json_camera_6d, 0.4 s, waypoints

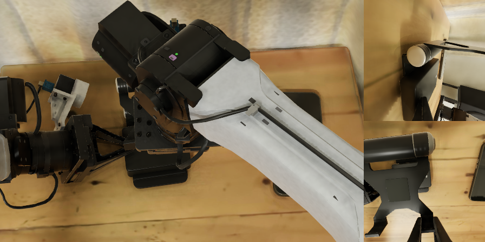R -2 18 710, -1 24 97, 100 -5 2, 17. L -82 37 826, 88 -4 47, 41 -43 -81, 0. Camera 807, 0 -39 -92
{"right": {"position": [-0.002, 0.018, 0.710], "rotation": [-0.051, -0.970, 0.237, 0.999, -0.047, 0.023], "gripper": 0.017}, "left": {"position": [-0.082, 0.037, 0.826], "rotation": [-0.234, -0.904, 0.359, 0.410, -0.426, -0.806], "gripper": 0.000}}

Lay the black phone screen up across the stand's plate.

{"right": {"position": [-0.004, 0.020, 0.711], "rotation": [-0.047, -0.970, 0.240, 0.999, -0.042, 0.023], "gripper": 0.045}, "left": {"position": [-0.088, 0.045, 0.839], "rotation": [-0.256, -0.885, 0.388, 0.465, -0.465, -0.753], "gripper": 0.000}}
